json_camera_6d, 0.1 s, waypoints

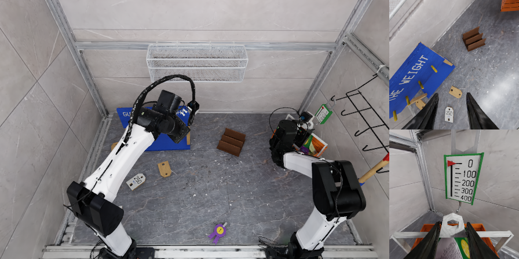R 476 -10 874, 86 -37 36, 52 66 -55, 43. L -51 -2 782, 28 10 96, 68 68 -26, 46. Camera 891, 1 -64 -77
{"right": {"position": [0.476, -0.010, 0.874], "rotation": [0.033, -0.657, -0.753, 0.515, 0.657, -0.550], "gripper": 0.043}, "left": {"position": [-0.051, -0.002, 0.782], "rotation": [0.680, -0.723, -0.125, 0.679, 0.685, -0.265], "gripper": 0.046}}

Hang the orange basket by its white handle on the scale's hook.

{"right": {"position": [0.482, -0.011, 0.876], "rotation": [0.028, -0.660, -0.751, 0.520, 0.651, -0.553], "gripper": 0.000}, "left": {"position": [-0.051, -0.002, 0.782], "rotation": [0.681, -0.722, -0.121, 0.680, 0.685, -0.260], "gripper": 0.045}}
